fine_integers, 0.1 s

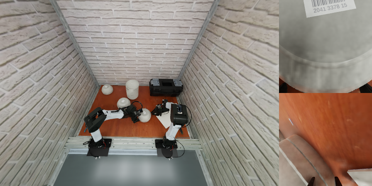R 296 -204 27, 3 75 -66, -38 -60 -70, 23. L 251 -35 30, 19 -54 -82, -94 -35 1, 93. Camera -112 -50 877, 64 0 -77, 1 -100 1
29592,-20429,2732,-22508,4589,1690,2295,25119,-3505,3001,22235,-15326,6941,9265

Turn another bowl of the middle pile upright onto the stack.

29504,-20109,2749,-22540,4433,1763,2410,25262,-4162,3483,21954,-15348,7356,9338
